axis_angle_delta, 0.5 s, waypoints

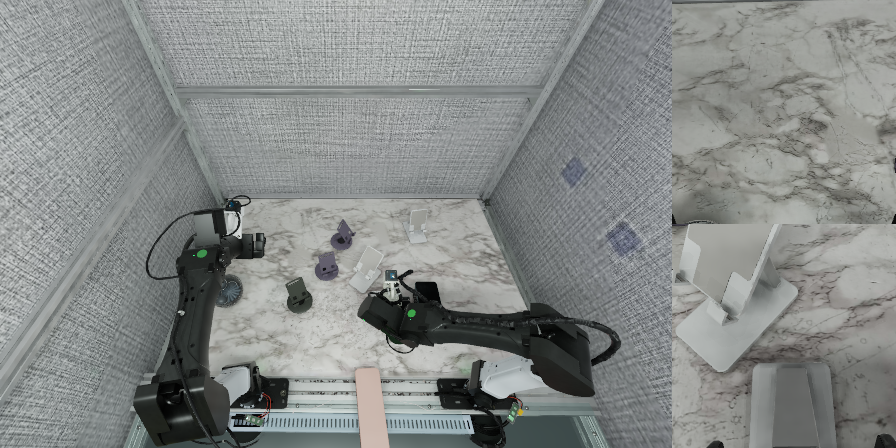R 231 -77 92, 74 -1 -67, 0 -100 2, 64. L 338 329 247, 73 -5 -68, -6 -100 1, 98. Camera -127 67 876, 64 1 -77, 0 -100 -1

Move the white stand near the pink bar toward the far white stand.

right position: 0.2 0.0 5.1; rotation: 0.53 -0.81 -0.24 1.6; gripper: 2.3
left rotation: -0.93 0.35 -0.09 0.1; gripper: 9.8
